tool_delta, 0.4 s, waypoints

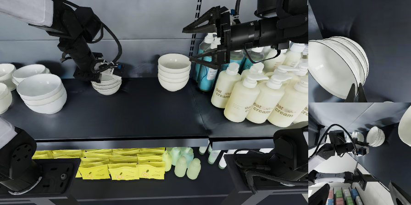R 97 151 396, -91 29 30, 37 89 27, 91. L -203 309 479, 4 92 40, -14 40 -91, 4. Camera 393, 0 66 75, 100 0 0

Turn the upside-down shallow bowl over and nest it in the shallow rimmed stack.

R500500500500500500501 L498513505499500499496
